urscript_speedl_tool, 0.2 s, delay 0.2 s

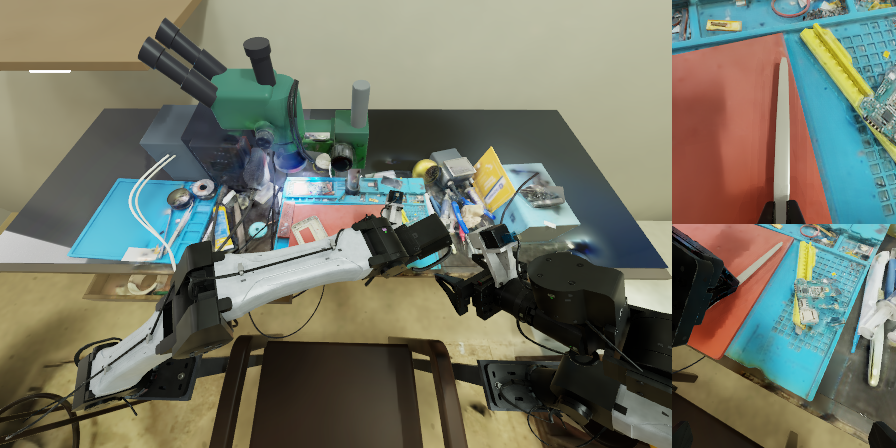R 239 439 140, -35 68 64, 90 5 44, 94. L 114 512 243, 15 80 59, 97 -1 -22, 8. Camera 541, -1 87 48, 100 1 0

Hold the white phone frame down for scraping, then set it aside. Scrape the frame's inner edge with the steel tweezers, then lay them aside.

speedl(in_tool([0.000, 0.000, 0.000, 0.00, 0.00, 0.00]), a=5) # right
rq_move(1) # right
speedl(in_tool([0.038, 0.002, -0.046, -0.03, 0.03, 0.01]), a=5) # left
rq_move(180) # left
